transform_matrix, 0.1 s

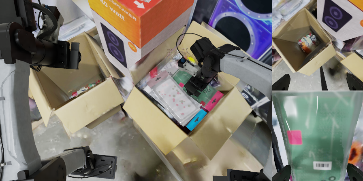R 361 -92 449, 4 6 -100, 81 -59 0, 92. L 280 359 737, 48 0 -88, 0 -100 0, 92. Camera -3 101 1200, 39 7 -92, 11 -99 -3
right matrix: 0.585 0.810 0.043 0.361 0.808 -0.586 0.062 -0.092 0.076 -0.001 -0.997 0.449; gripper: 0.092
left matrix: 0.879 0.002 0.477 0.280 0.003 -1.000 -0.002 0.359 0.477 0.003 -0.879 0.737; gripper: 0.092

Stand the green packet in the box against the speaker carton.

right matrix: 0.586 0.809 0.030 0.358 0.808 -0.587 0.056 -0.094 0.063 -0.009 -0.998 0.440
left matrix: 0.878 0.002 0.478 0.280 0.003 -1.000 -0.002 0.359 0.478 0.003 -0.878 0.737
